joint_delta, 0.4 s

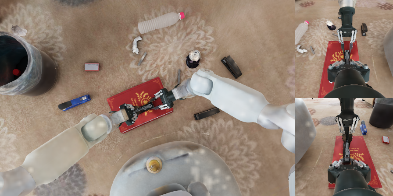R joints -27 56 -46 59 15 14 -43, 365 -58 68, -6 71 -70, 100 8 0, 30. L joints 2 -57 85 -80 -45 8 11, 363 -8 99, 6 -58 -81, -100 -10 0, 14. Camera 333 -23 1120, 7 -3 -100, -31 -95 1

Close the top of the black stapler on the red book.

R500500500500500500500470 L408534492353458691487502
